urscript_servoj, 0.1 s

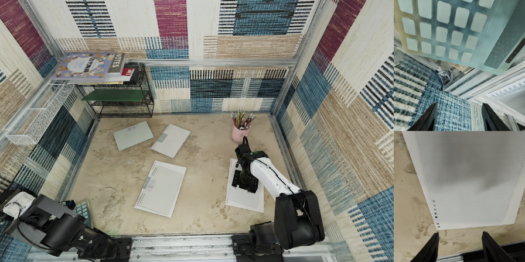R joints 9 79 51 -62 0 30, 213 -270 81, -2 -1 -100, -34 -94 1, 55. L joints 66 78 47 -51 -13 115, 64 537 79, -16 21 -96, -75 -66 -2, 55. Camera -116 -61 905, 63 -1 -78, -2 -100 0
servoj([0.1544, 1.3827, 0.8889, -1.0749, 0.0013, 0.5166]) # right
rq_move(108) # right
servoj([1.1528, 1.3627, 0.8221, -0.8979, -0.2197, 2.0090]) # left
rq_move(108) # left

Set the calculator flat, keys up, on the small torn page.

rq_move(109) # right
servoj([1.1700, 1.3586, 0.7805, -0.8817, -0.2409, 2.0392]) # left
rq_move(110) # left
